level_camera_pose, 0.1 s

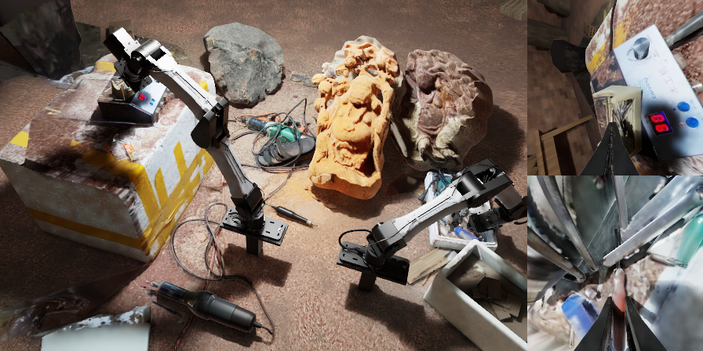R 743 1284 914, -14 91 40, 96 2 29, 18. L -413 792 1121, -39 67 63, 54 72 -43, 2. Camera 1309, 0 74 67, 100 0 0
R686821479486591540596502529018 L397698530461567563554572457002

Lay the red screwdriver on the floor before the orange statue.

R687816477492597523596501528015 L395702532463570562556569455017
